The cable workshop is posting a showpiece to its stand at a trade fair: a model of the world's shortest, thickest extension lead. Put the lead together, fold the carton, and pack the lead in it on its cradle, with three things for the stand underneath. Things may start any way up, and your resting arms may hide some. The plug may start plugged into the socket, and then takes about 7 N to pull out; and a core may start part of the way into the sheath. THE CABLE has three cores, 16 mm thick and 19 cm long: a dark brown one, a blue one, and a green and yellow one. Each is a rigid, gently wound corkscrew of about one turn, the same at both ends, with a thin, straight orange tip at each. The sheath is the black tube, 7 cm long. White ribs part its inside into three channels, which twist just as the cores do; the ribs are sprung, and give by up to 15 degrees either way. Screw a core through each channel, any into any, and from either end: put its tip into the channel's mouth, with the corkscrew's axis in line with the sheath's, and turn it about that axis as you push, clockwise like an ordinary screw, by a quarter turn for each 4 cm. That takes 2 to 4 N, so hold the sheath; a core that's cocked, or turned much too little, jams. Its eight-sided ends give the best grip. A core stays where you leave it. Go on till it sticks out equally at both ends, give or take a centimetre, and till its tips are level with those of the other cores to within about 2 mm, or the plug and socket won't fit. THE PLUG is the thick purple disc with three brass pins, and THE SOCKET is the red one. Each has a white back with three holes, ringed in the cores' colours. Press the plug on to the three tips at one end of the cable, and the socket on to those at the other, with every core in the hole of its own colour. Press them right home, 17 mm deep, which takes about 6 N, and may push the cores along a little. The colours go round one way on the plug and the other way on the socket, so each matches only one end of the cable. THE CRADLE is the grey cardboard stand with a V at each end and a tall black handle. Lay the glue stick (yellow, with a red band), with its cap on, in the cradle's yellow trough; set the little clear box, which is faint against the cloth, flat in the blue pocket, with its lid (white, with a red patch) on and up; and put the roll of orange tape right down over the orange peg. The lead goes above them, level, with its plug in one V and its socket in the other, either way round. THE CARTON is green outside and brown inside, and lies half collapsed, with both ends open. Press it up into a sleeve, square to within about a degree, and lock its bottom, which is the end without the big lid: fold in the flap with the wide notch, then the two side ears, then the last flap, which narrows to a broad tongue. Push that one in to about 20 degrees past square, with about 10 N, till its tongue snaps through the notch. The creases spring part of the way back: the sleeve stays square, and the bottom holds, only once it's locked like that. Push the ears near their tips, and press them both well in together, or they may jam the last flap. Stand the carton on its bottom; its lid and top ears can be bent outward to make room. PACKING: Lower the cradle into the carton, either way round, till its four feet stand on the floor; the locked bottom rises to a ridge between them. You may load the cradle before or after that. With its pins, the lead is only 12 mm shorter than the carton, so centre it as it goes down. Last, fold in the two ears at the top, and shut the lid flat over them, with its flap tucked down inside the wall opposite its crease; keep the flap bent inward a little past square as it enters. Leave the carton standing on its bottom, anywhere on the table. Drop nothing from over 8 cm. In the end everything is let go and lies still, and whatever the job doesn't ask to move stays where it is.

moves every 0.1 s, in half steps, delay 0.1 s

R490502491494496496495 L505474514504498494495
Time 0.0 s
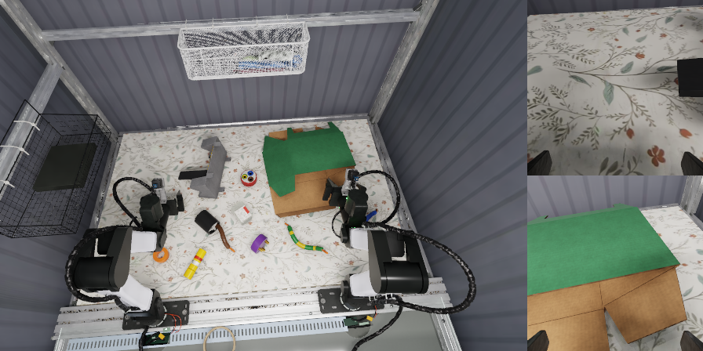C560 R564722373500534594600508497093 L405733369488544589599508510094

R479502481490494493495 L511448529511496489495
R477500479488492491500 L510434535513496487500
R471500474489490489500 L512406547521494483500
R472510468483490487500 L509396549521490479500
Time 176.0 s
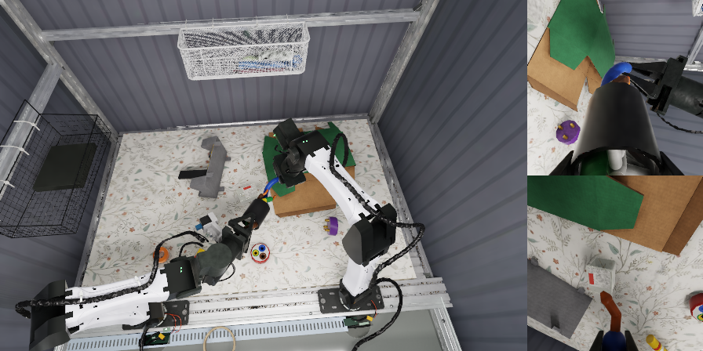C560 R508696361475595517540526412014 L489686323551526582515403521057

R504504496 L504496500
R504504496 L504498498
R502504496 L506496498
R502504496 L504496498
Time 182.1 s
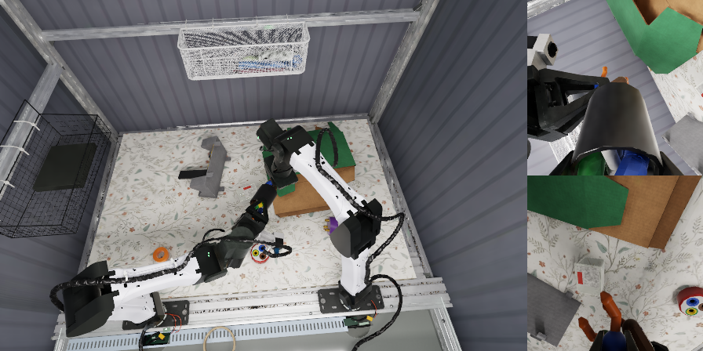C560 R504694358488598513542517411014 L494689339537523590451587497057

R490502453480486497490 L518522507510516531490
R491504451480486499490 L518524505505514522490
R491506449480486499490 L518524503503514518490
R494508462484488497490 L518522499501514514490
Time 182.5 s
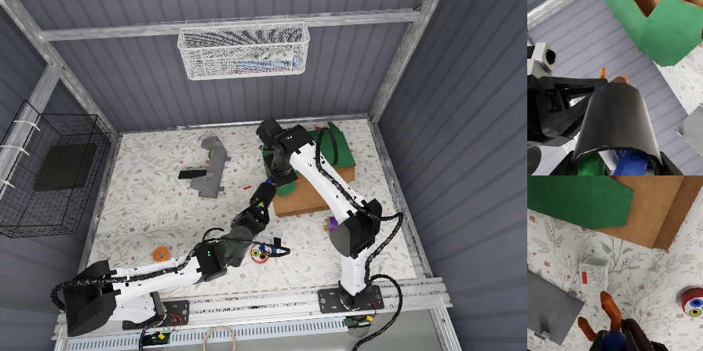C560 R504693359487598514542518411014 L494689339536522591445583502057

R493508472488490497490 L518520497501512512490
R495508476490490497490 L518518497499512510490
R499510482492492496490 L518516495499512510490
R501510488492492496490 L518514495502512508490
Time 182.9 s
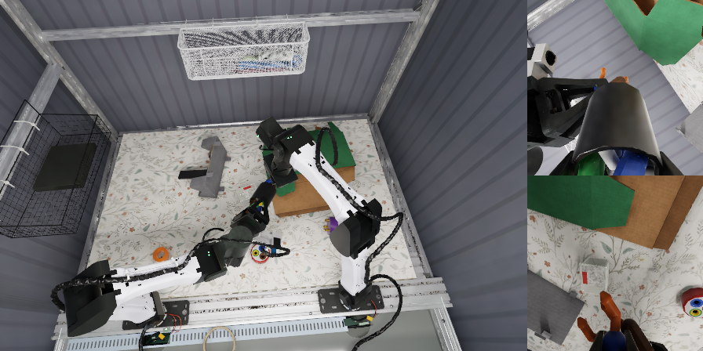C560 R504693359487598514542519411014 L494689339536522591444583503057

R502510492494494494490 L518510493502512508490
R504510492494494494490 L518510493502512508490
R505510490494494494490 L516510495500512508490
R505510490492494494490 L516510495500510508490
R505512484490492493490 L516510497500510508490
R505512478488492493490 L516510497500510508490
R505514474488490493490 L516510497500510508490
R505512474488490493490 L516510497500510508490
R505512476488490495490 L516510497500510508490
R505512476488490495490 L516508497500510508490
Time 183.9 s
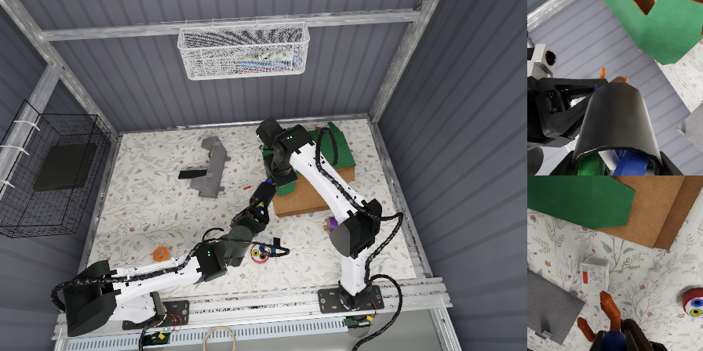C560 R504693359487598515542519411014 L494689340536522591443582503057

R505512476488490495490 L514510497500510506490
R505512474488490493490 L514508497498508504490
R505512474488490493490 L514510495498508504490
R505512474488490493490 L514508495498508504490
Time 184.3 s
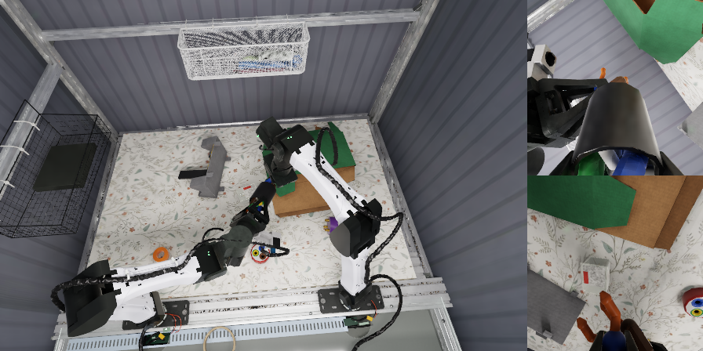C560 R504693359488598514542518411014 L494689340536522590442581504057

R505512474488490493490 L514510495498508504490
R505512474488490493490 L514510495498508504490
R505512476488490493490 L514508497498508504490
R507512476488492493490 L514508495498508504490
R507512478490492493490 L514508495498508504490
R507510478490492493490 L514508497498508504490
R505510478490492493490 L514508497498508502490
R505508478490492495490 L512506497498506502490
R505508478490492495490 L512506497498506502490
R505508480490492495490 L512506497498506502490
R505508478490492495490 L512506497498506502490
R505508478490492495490 L512506497498506502490
R505508478490492495490 L512506497498506502490
R505508480490492495490 L512506497498506502490
R503508480492492496490 L510504497500506502490
R503506480492492498490 L510502499
R501504480492494498490 L508500498
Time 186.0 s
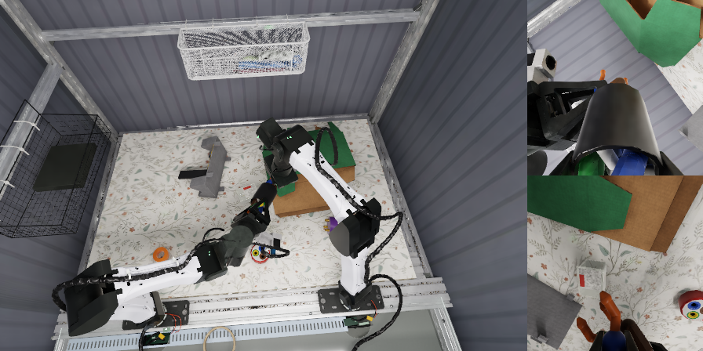C560 R505694359489599513543517411014 L495690339538523590441581504057

R499502480492494498490 L506498498
R499500482494494500490 L504496498
R497500482494494500490 L504496500
R497500482494494500490 L502496500
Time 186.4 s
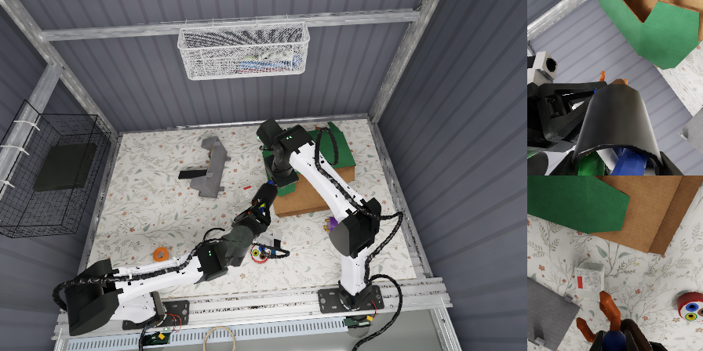C560 R505694359490599513544516412014 L495690339539523589441581505057

R497500482494494500490 L502496500
R497500482494494500490 L502496500
R497500482494494500490 L502496500
R497500482494494500490 L502496500
R497500482494494500490 L502496500
R497500482494494500490 L502496500
R497500484494496500490 L502496500
R497500484494496500490 L502496500
R497500484494496500490 L502496500
R497500484494496500490 L502496500
R497500484494496500490 L502496500
R497500484494496500490 L502496500
R497500486494498502490 L500496502
R497500486494498502490 L500494502
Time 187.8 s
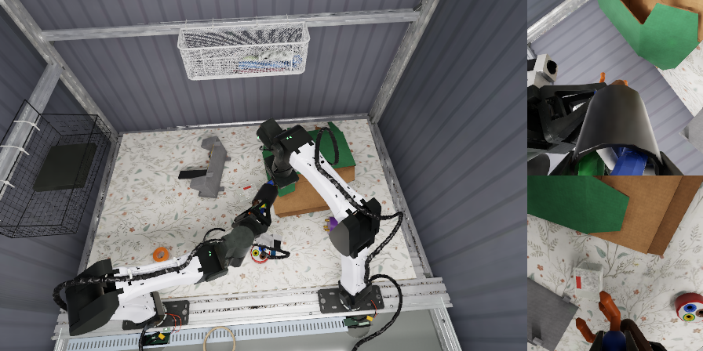C560 R506694359490599513545516412014 L495690339539523589440580505057

R489498471488496503490 L500502508502500502490
R484498459484494505490 L499508514502500508490
R483496451480494503490 L501510518503500510490
R481496443476492505490 L505512520503502514490
R481496443474492503490 L505512522505502516490
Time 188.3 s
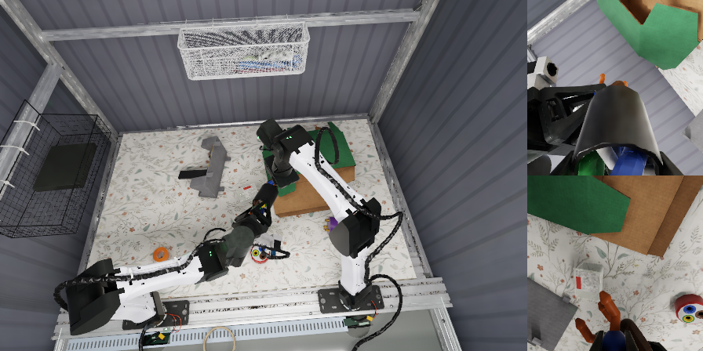C560 R506694359491599514546516413014 L496691339539523589439579506057

R481496439472494503490 L507512522505504520490
R483494435472496503490 L507510520505504518490
R486494429470498502490 L507508514505506518490
R491494435474500503490 L510506509505506518490
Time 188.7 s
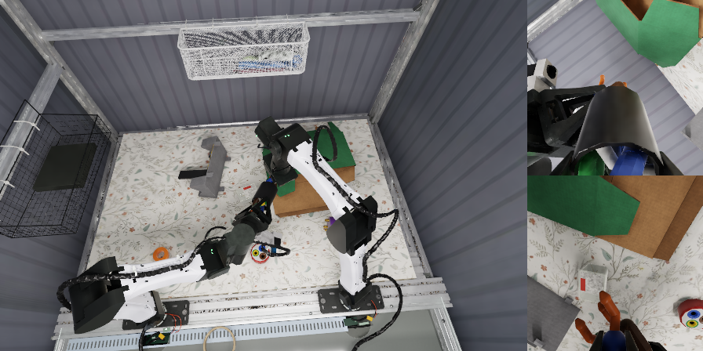C560 R505695361491599515548517414014 L496691341538523590439579506057

R495496444478502501490 L510504507505508518490
R497498450480502501490 L510504505505508516490
R497498452480502501490 L510504505505508516490
R498498456482502499490 L510502505505508516490
R500498462484504499490 L510502503505508516490
R502498468486504497490 L512500503505508516490
R503498474488506497490 L512500501505508516490
R505498478490506495490 L512498501505508516490
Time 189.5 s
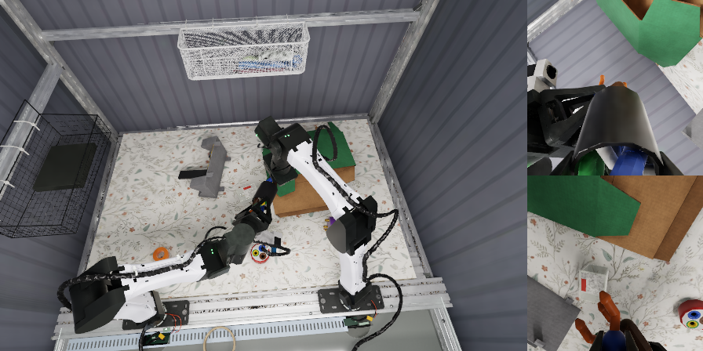C560 R505694361492599515548517414014 L496691341538522590439579506057

R505500478490506497490 L512500501505508516490
R503500478490506497490 L510500501505508516490
R503502478490506497490 L510502501505508516490
R503502478490506497490 L510502501505508516490
R503502478490506497490 L510502501505508516490
R503502478490506497490 L510502501505508516490
R503502478490506497490 L510500501505508516490
R503502478490506497490 L510502501505508516490
R501502478490506497490 L510500501505508516490
R501502478490506497490 L510500501505508516490
R503500478490506497490 L510500501505508516490
R501500478490506497490 L510500501505508516490
R501500478490506497490 L510500501505508516490
R503500488496504498514 L504498500503504510490
R504500500500502498514 L498496500504500504490
